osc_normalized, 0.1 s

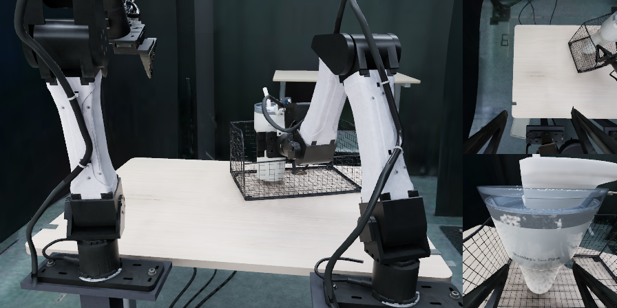R 493 -42 123, 94 30 -19, 30 -95 0, 91. L 272 270 325, 48 0 -88, 1 -100 0, 92. Camera -546 -61 400, 95 13 -29, 13 -99 0

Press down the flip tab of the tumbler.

[-0.031, -0.013, 0.083, -0.004, 0.009, 0.000, -1.00, 0.000, 0.000, 0.000, 0.000, 0.000, 0.000, -1.00]
